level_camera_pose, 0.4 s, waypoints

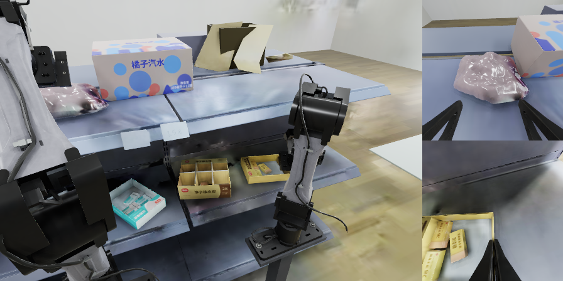R 278 547 732, -14 65 75, 99 8 11, 4. L -357 150 485, -31 52 79, 93 2 35, 92. Camera 583, 0 52 85, 100 0 0
R570637433486565575599508511004 L411538371469552579593502535092

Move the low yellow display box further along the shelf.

R570633435487563576599508510001 L411537371
